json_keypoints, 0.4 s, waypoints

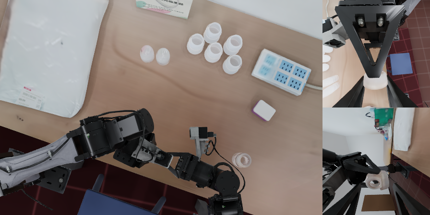R 182 -48 259, 6 100 -1, -4 -1 -100, 71. L 181 -14 264, -7 -54 -84, -100 8 3, 44. Camera 208 -39 1412, 8 3 -100, 33 -94 0
{"right": {"points": [174.8, -168.0, 259.8, 183.8, -48.0, 304.4, 180.1, -48.5, 213.2]}, "left": {"points": [189.9, 51.5, 364.7, 149.4, -11.0, 265.2, 213.3, -16.4, 263.3]}}

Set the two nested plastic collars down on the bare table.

{"right": {"points": [175.8, -152.3, 266.4, 184.6, -32.3, 311.6, 181.6, -32.9, 219.2]}, "left": {"points": [190.0, 51.4, 364.7, 155.0, -11.6, 265.2, 208.1, -16.1, 263.6]}}
